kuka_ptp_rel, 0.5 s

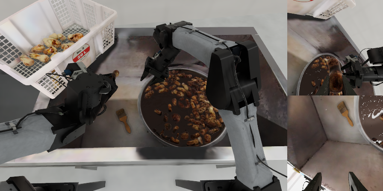R joints 22 147 124 -69 -34 32, 415 -31 8, -23 50 -83, -24 -86 -45, 43. L joints -40 86 34 23 -24 -69, 352 100 120, 88 -19 -43, 23 -61 75, 20. Camera 56 -4 552, 47 -2 -88, -2 -100 1

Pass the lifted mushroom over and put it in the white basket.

R: PTP_REL {A1 0.04, A2 -1.43, A3 -7.89, A4 6.19, A5 4.12, A6 -7.67}
R: GRIP(44.3)
L: PTP_REL {A1 9.97, A2 -4.95, A3 10.87, A4 -20.73, A5 7.57, A6 1.33}
L: GRIP(18.6)
